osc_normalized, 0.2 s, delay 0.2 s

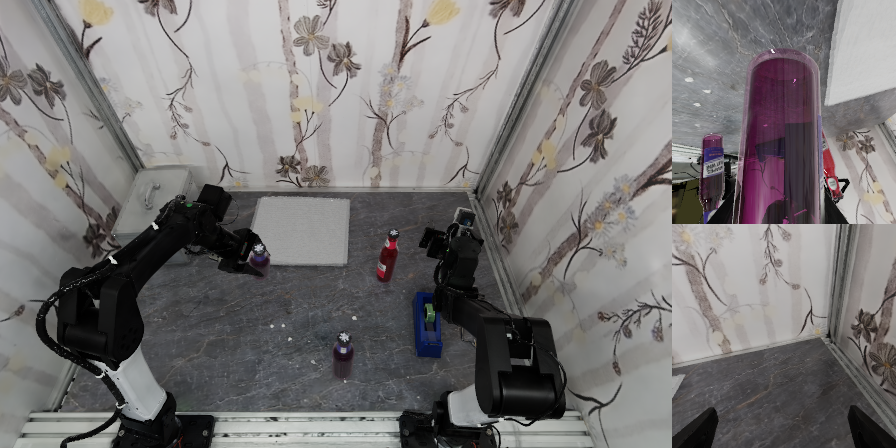R 430 -355 188, 96 -19 -18, -21 -97 -8, 94. L 342 120 157, 1 -64 -77, 95 -24 21, 49. Camera -125 -56 883, 63 -1 -77, 0 -100 1

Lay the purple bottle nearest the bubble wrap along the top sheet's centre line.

[0.118, 0.033, 0.039, 0.005, 0.057, 0.015, -1.00, 0.003, 0.023, -0.013, 0.050, -0.070, -0.041, 0.26]
